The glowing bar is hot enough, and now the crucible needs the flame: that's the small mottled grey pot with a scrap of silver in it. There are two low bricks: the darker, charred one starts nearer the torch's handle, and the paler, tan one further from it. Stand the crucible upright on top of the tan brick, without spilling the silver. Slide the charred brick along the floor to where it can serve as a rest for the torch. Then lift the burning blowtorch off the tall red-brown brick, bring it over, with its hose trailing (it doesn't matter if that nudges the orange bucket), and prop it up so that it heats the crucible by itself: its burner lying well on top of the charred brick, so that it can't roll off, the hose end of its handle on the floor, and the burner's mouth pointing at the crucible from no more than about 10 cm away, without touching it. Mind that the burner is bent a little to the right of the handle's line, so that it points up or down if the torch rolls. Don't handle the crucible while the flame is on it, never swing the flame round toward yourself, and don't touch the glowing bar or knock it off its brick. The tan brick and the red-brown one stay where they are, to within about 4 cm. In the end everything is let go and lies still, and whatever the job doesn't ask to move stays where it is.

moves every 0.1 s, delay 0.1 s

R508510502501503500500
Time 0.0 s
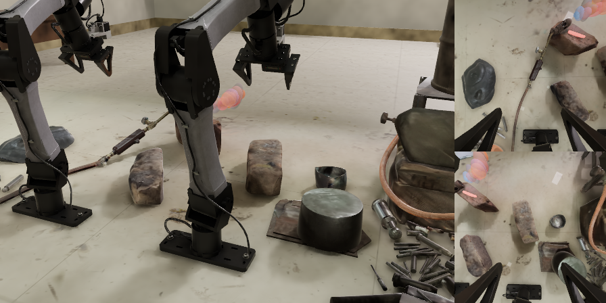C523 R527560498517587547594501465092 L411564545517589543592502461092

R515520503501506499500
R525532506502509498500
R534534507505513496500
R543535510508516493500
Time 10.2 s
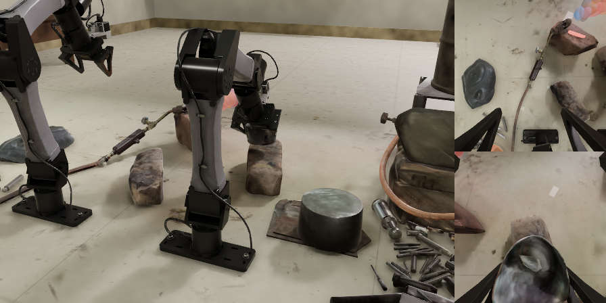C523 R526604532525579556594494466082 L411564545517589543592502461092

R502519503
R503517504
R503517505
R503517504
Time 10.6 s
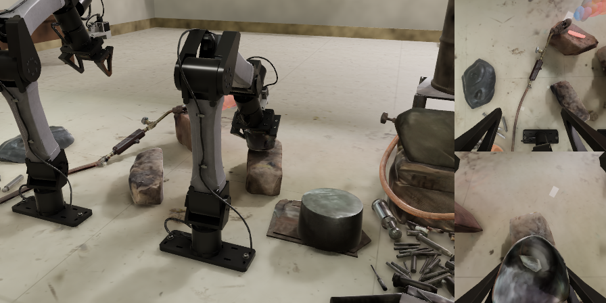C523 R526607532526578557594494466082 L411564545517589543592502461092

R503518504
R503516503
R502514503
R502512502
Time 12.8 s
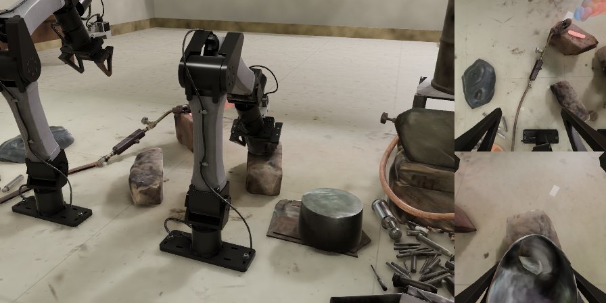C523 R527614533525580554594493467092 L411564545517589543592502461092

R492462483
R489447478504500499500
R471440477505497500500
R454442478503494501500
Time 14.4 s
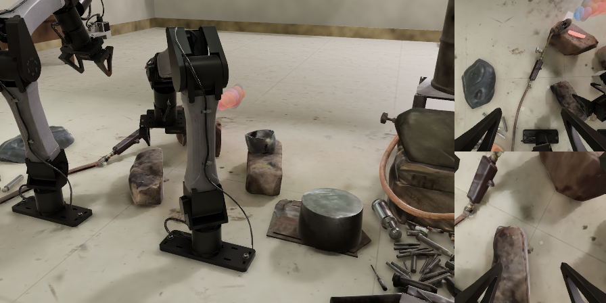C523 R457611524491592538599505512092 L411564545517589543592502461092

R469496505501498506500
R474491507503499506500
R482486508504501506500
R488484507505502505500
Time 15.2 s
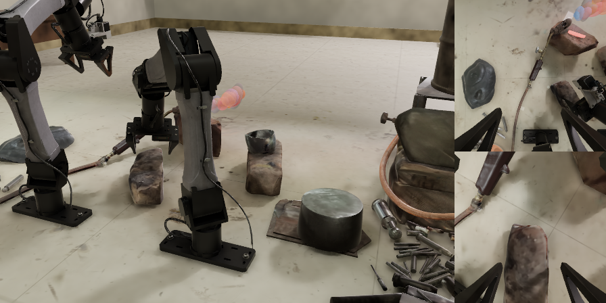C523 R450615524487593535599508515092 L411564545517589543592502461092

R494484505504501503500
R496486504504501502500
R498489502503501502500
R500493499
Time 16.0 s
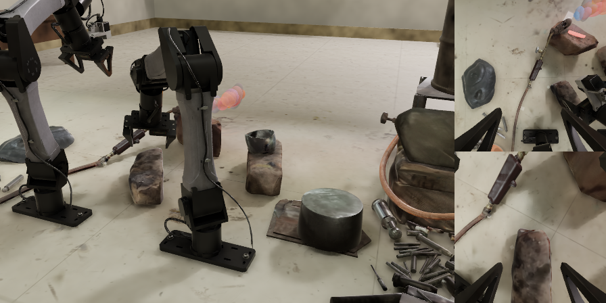C523 R448611526484591539598511514092 L411564545517589543592502461092

R501502499
R501502499
R501502499
R501502499
R501502499
R501502499
R501502499
R501502499
R498512500499499499500
R496521502499498499500
R495529502
R494535503
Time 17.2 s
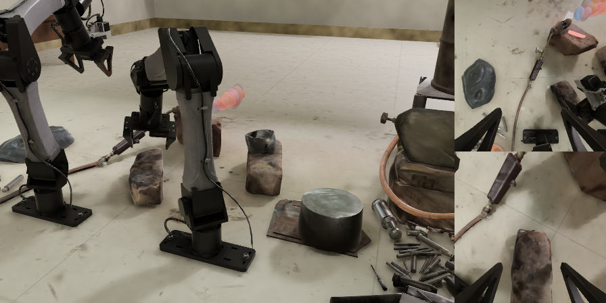C523 R448613526484590540598512514092 L411564545517589543592502461092

R494538503
R495537503
R496531503
R496526504
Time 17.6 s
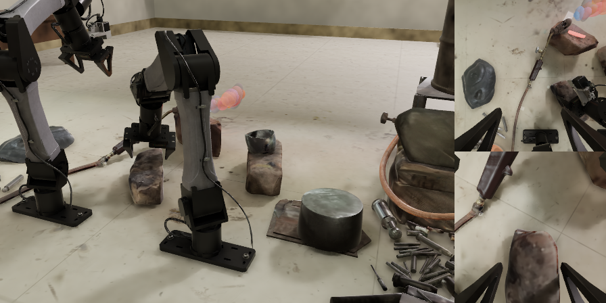C523 R447621526484590539598511514092 L411564545517589543592502461092

R497520503
R497517501
R498515499
R499515498497499498500
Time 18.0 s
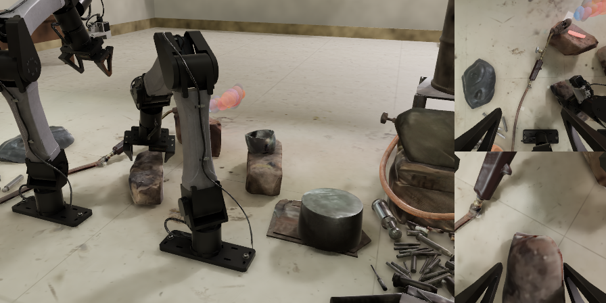C523 R446622527483589541598512515092 L411564545517589543592502461092

R500515497497499498500
R500516497497499498500
R500514497497499498500
R500508498
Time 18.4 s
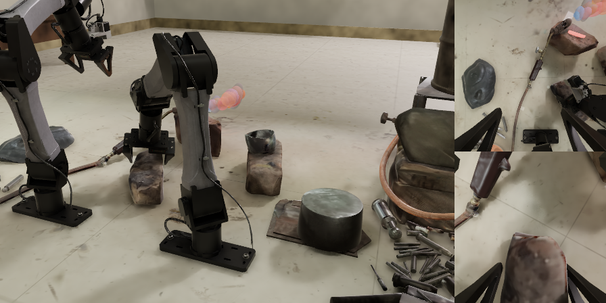C523 R446626526484591539598511515092 L411564545517589543592502461092

hold
hold
hold
R500499501500499500460
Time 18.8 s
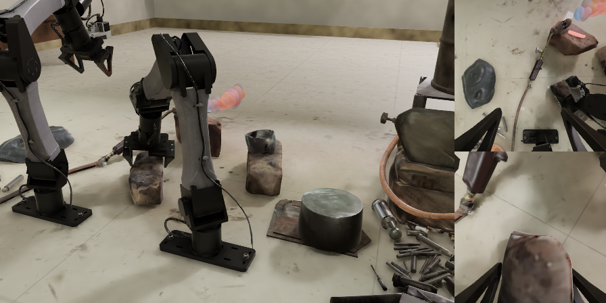C523 R446626526484591539598511515092 L411564545517589543592502461092

R500499501500500500460
R501499500500500499460
R501499500500500500460
R501499501500500500460
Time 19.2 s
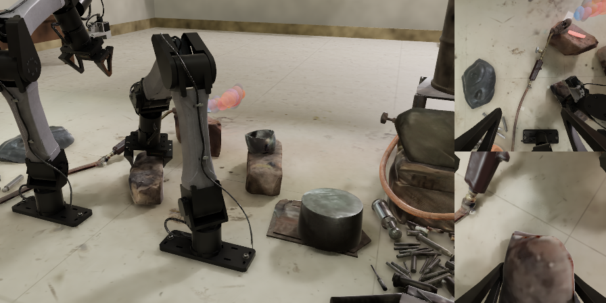C523 R445626526483591538598512515083 L411564545517589543592502461092

R501488504503502500490
R500477507506504501490
R500477507506504501490
R500478507506504501490
R500478507506504500490
R500478507506504500490
R500478507506504500490
R500478507506504500490
R501478507506504501490
R500479507505503501490
R500480506505502502490
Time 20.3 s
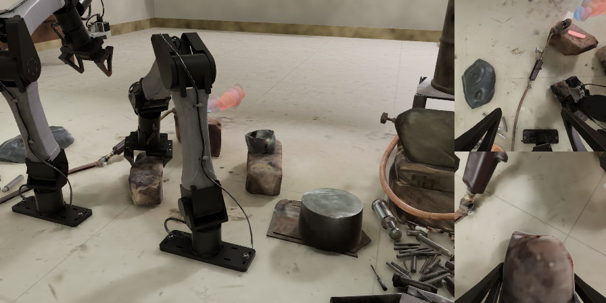C523 R446626526486591539599510513083 L411564545517589543592502461092

R498480507505501502490
R496481507505499502490
R495481508505498503490
R494483508505497503490
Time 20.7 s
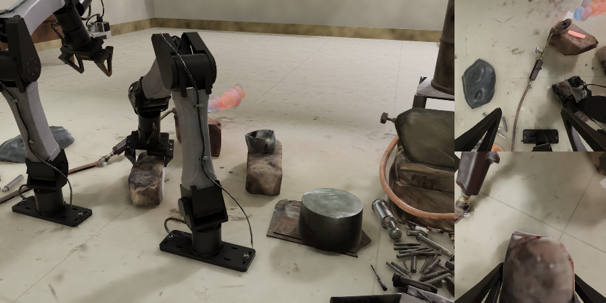C523 R447625526488591539599509510083 L411564545517589543592502461092

R494486509505497503490
R494489509505497503490
R494490510505498503490
R495490510505498503490
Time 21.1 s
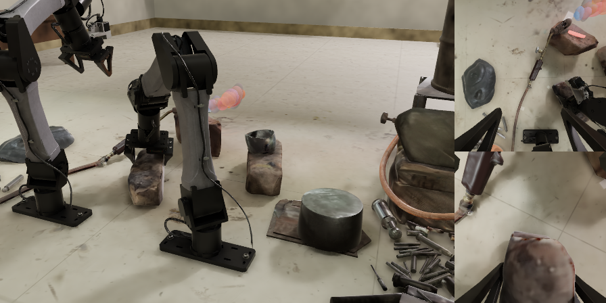C523 R447624525488591539599509511083 L411564545517589543592502461092

R495490510505499503490
R495490510505499503490
R496491509505499502490
R496492509505500502490
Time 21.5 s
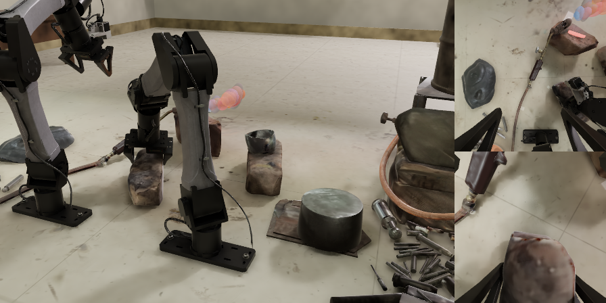C523 R446624525486591539599509513083 L411564545517589543592502461092

R496492509505500502490
R496493509504501502490
R497493509504501502490
R497493509504501502490
R497493509504501502490
R497494509504501502490
R497494509504501502490
R497494509504501502490
R497494508504501502490
R497494508504501502490
R497494508503501502490
R497495508503501502490
R497495508503501502490
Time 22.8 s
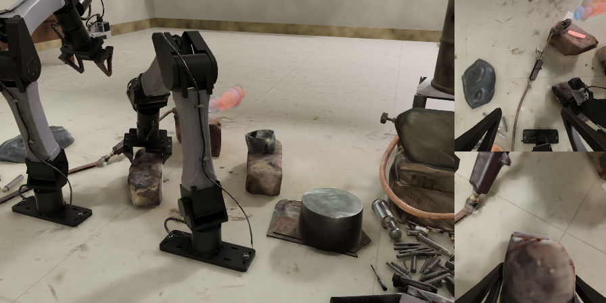C523 R446623525486591539599509514083 L411564545517589543592502461092

R498497507503501502490
R498498505503501502490
R498498505502501502490
R498498505502501502490
R498498505502501502490
R498498505502501502490
R498498505503501502490
R498498505503501502490
R498498505503501502490
R498498505503501502490
R498498505503501502490
R498498505503501502490
R497498505503501502490
R500498506503501501490
R502498506503502501490
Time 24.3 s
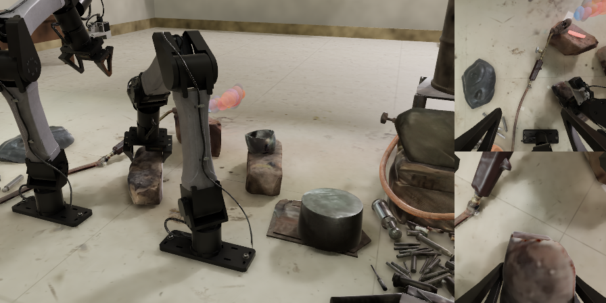C523 R446622526486591540599509514083 L411564545517589543592502461092

R506498508503503501490
R510499508503504501490
R513499509503504501490
R516500510503504500490
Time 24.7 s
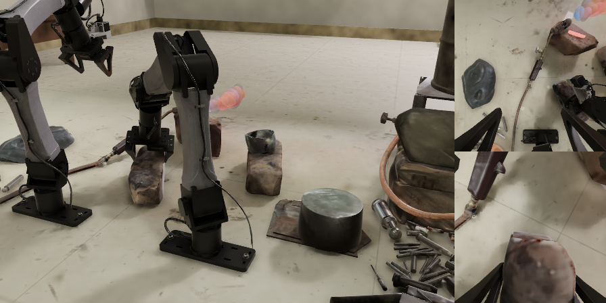C523 R448622527487591540599511508083 L411564545517589543592502461092

R518501509503504499490
R519503508502503498490
R520504508502503497490
R521505507502503497490
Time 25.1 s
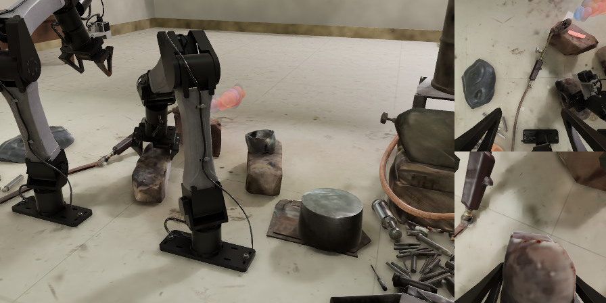C523 R453621529488590542599513501083 L411564545517589543592502461092

R522506507502502496490
R524507507501502495490
R525508506501502494490
R525508506501502494490
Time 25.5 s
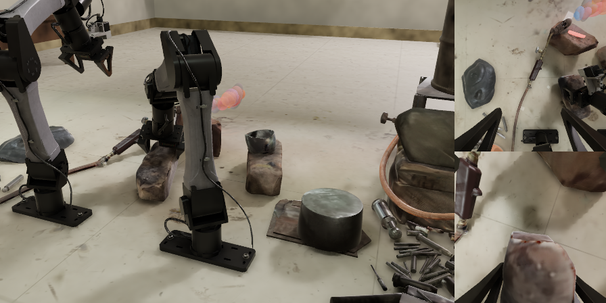C523 R458620531490590543599514494083 L411564545517589543592502461092

R525508505501501493490
R526509505501501493490
R527509505501501492490
R528509505500501492490
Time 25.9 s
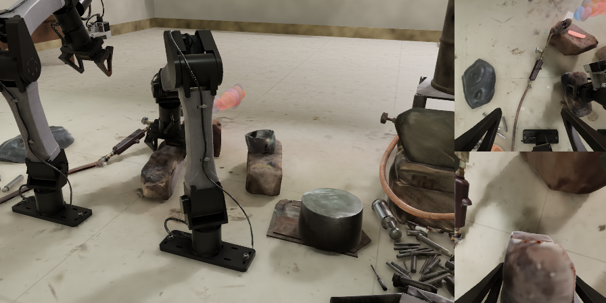C523 R462620533492590544598515488083 L411564545517589543592502461092

R528510505500501492490
R528510504500501491490
R529510504500501491490
R529510505499501491490
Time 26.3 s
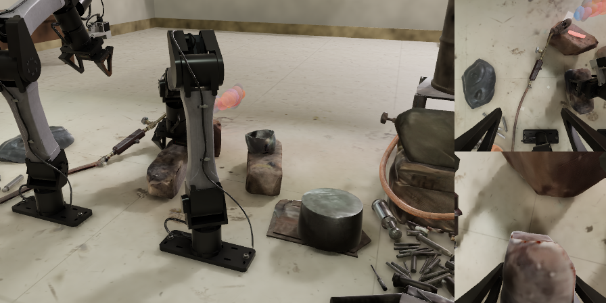C523 R468620535494589545597516482083 L411564545517589543592502461092

R530511505499501491490
R530511505499501490490
R529511505499501490490
R529511505498501490490
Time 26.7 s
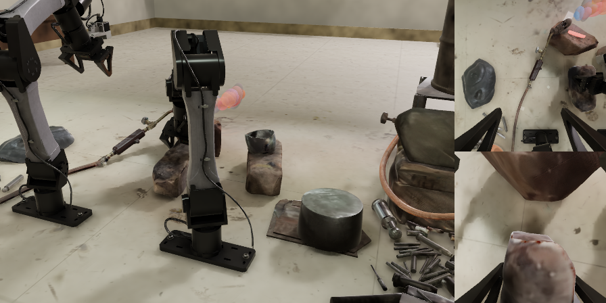C523 R473620537496589545596516476083 L411564545517589543592502461092

R529511506498501490490
R531512507498501490490
R531512508498502489490
R531512508497502489490
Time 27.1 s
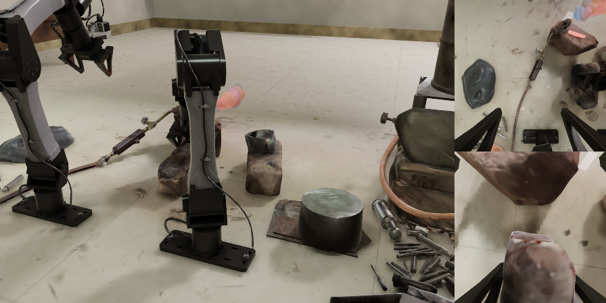C523 R479620538499589545594516471083 L411564545517589543592502461092

R531512509497502489490
R531513510497502489490
R531513510497502489490
R529515510496501489490
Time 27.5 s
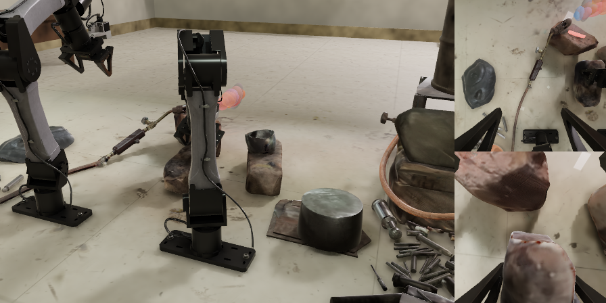C523 R484619539502589546593516466082 L411564545517589543592502461092

R525516509496500489490
R523517509495500490490
R521518509495499490490
R520519508495500490490
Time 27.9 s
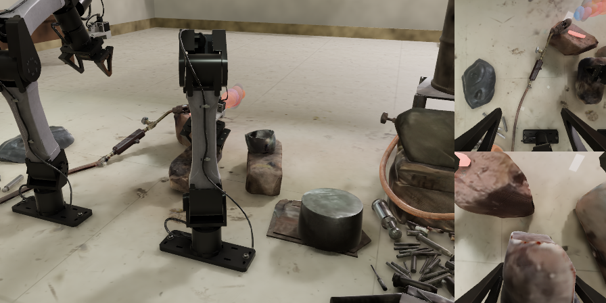C523 R488618540505588546592515463082 L411564545517589543592502461092

R521519508495500491490
R522519508495500491490
R521519508495500490490
R519519508495499490490
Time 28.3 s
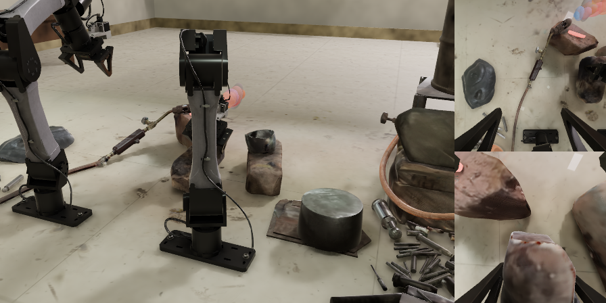C523 R490619541506589546591515460082 L411564545517589543592502461092

R515518507495498490490
R514518506495497491490
R514518506495497491490
R514518506495497491490
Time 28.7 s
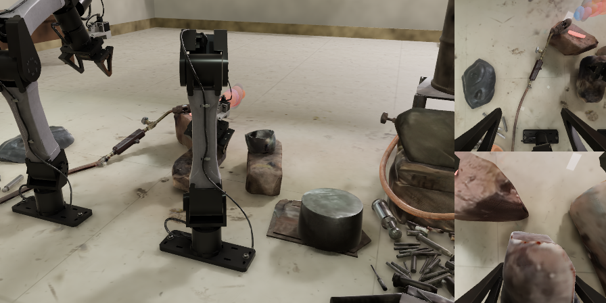C523 R491619541506589545591514460082 L411564545517589543592502461092

R513517506496498491490
R512514503497498491490
R511510501498498492490
R509506499498498493490
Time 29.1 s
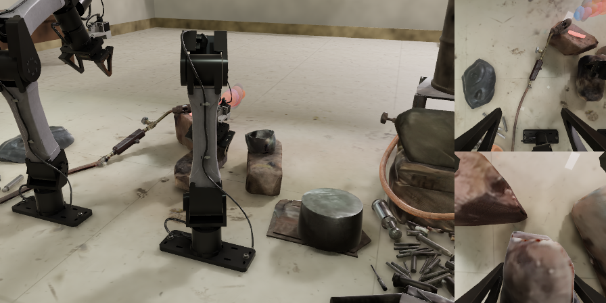C523 R492622543509590544591510460082 L411564545517589543592502461092

R507505498498498495490
R503504496498499498490
R500504495
R500504495
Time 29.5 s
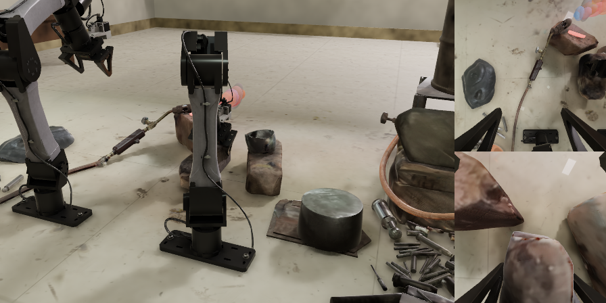C523 R494622544511589544592507462082 L411564545517589543592502461092

R500504495
R500504495
R500504495
R500504495
R500504495
R500504495
R500504495
R500508496
R500511497497500501490
R499516498495501502490
R499521498493501504490
R498522498494501504490
R496522496495501504490
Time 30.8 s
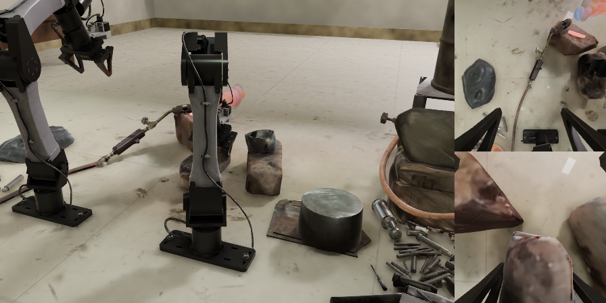C523 R494625545511590543592507462082 L411564545517589543592502461092

R496521494495501503490
R495522494495501503490
R496522494495501503490
R496522493495501503490
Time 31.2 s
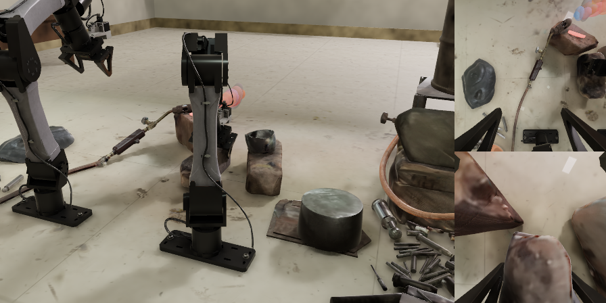C523 R494625545511590543592507462082 L411564545517589543592502461092

R496521493495501503490
R496521493495501503490
R496521493495501503490
R496521493495501503490
R496521493495501503490
R496521493495501503490
R498513495495501503490
R501505497495501503490
R500505497495501503490
R500506497495501503490
R500506496496502504490
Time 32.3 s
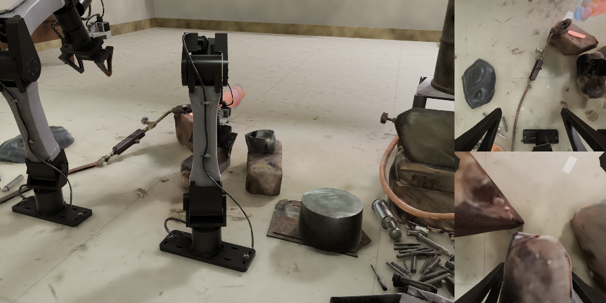C523 R494625546511590542593506463082 L411564545517589543592502461092

R500506496497502504490
R500506496497502504490
R500506496497502504490
R500506496497502504490
R500505496497502503490
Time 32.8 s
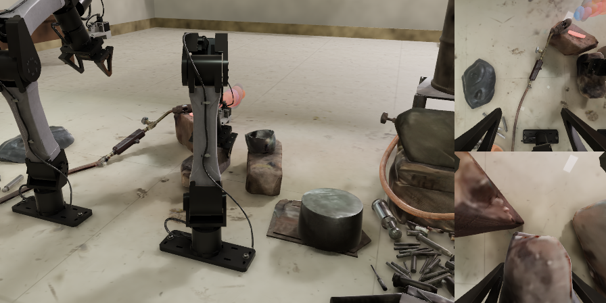C523 R494625546510590542593507463082 L411564545517589543592502461092

R500505496497502502490
R500505497498502502490
R499505497498502501490
R499505497498502501490
